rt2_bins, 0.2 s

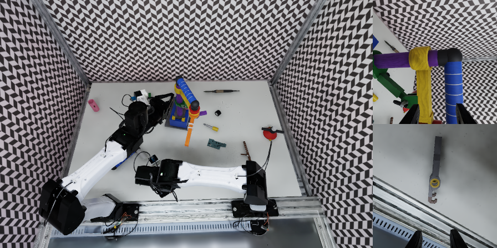R 86 69 142, 14 4 -99, 57 -82 5, 33. L 372 56 320, 79 -59 -15, 5 -19 98, 42. Camera -92 19 943, 49 -3 -87, -3 -100 2

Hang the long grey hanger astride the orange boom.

0 132 131 123 127 131 126 168 128 129 128 128 128 128 140
